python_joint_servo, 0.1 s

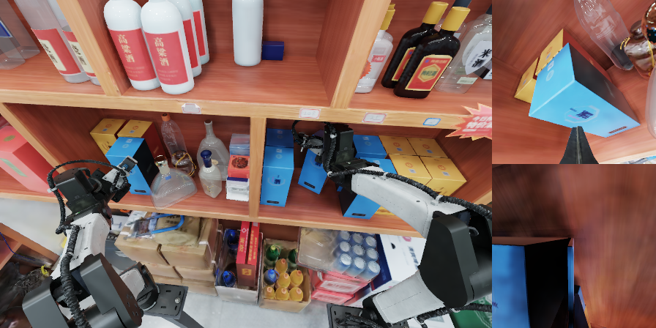R joints 22 92 66 2 30 -71, 472 -208 256, 93 -16 -34, 31 -17 93, 4. L joints 42 57 30 6 31 59, 299 463 213, 94 15 -31, -12 -70 -70, 0. Camera -107 12 734, 68 7 -73, 11 -99 0
right.servo_j([0.383, 1.597, 1.155, 0.038, 0.519, -1.245])
right.gripper.move(0.004)
left.servo_j([0.734, 0.989, 0.522, 0.102, 0.545, 1.025])
left.gripper.move(0.000)

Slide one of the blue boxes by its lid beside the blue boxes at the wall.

right.servo_j([0.376, 1.621, 1.135, 0.074, 0.507, -1.255])
right.gripper.move(0.030)
